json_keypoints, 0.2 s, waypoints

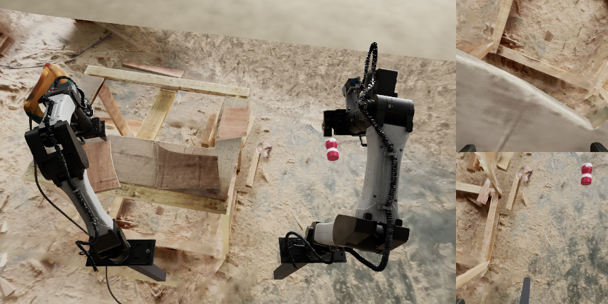R 276 -356 995, 48 -1 -88, -1 -100 1, 94. L 394 460 751, 5 1 -100, 21 -98 0, 75. Camera -177 -20 1640, 50 -2 -87, -2 -100 1
{"right": {"points": [217.9, -354.3, 1100.5, 276.4, -298.9, 994.9, 275.1, -412.9, 995.9]}, "left": {"points": [388.5, 458.6, 870.7, 404.1, 413.1, 750.9, 383.7, 506.0, 750.7]}}

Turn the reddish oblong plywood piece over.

{"right": {"points": [217.8, -354.3, 1100.6, 276.3, -298.8, 995.0, 275.1, -412.8, 996.0]}, "left": {"points": [368.9, 450.5, 871.9, 379.9, 405.5, 751.3, 361.0, 499.1, 752.4]}}
